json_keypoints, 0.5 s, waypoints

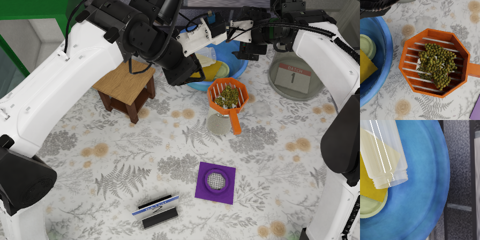R 552 -173 203, 62 38 -69, 76 -5 65, 85. L 370 -49 268, 22 -61 -76, -94 -33 -1, 35. Camera -3 -2 709, 49 -2 -87, 0 -100 2
{"right": {"points": [478.2, -219.6, 285.4, 512.6, -170.9, 168.8, 591.8, -176.0, 237.2]}, "left": {"points": [343.6, 24.5, 359.5, 344.4, -57.7, 267.8, 396.3, -39.6, 268.5]}}

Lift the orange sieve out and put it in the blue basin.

{"right": {"points": [423.4, -259.7, 290.4, 484.6, -203.5, 189.3, 545.9, -217.2, 272.9]}, "left": {"points": [343.6, 24.5, 359.4, 344.2, -57.7, 267.6, 396.4, -39.5, 268.3]}}
